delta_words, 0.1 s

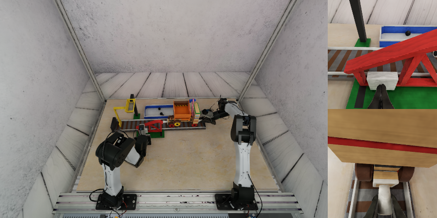R 262 840 621, -79 61 7, -5 -17 98, 17. L -142 832 517, -3 33 94, 100 -1 4, 0. Camera 880, -1 75 66, 100 1 0

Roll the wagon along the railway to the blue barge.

R right 7 down 4 near 1 tipnear 1 tipleft 1 close 7 L up 11 away 7 tipaway 2 ccw 1 tipright 1
